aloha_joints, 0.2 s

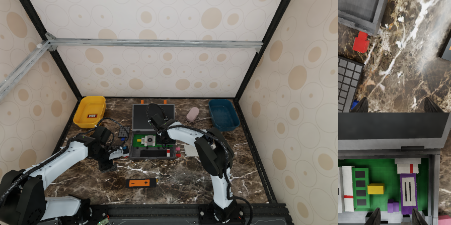R joints 41 115 81 -41 14 39, 355 -54 55, 35 0 -94, -1 -100 0, 38. L joints -17 76 45 -51 11 52, 213 205 76, 8 -23 -97, -94 -34 0, 62. Camera -129 -50 875, 65 -2 -76, -1 -100 2
[-0.301, 1.321, 0.791, -0.891, 0.196, 0.910, 0.67, 0.711, 2.001, 1.416, -0.711, 0.244, 0.675, 0.41]

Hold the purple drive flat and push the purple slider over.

[-0.301, 1.321, 0.791, -0.891, 0.196, 0.910, 0.67, 0.707, 2.031, 1.368, -0.645, 0.233, 0.667, 0.42]
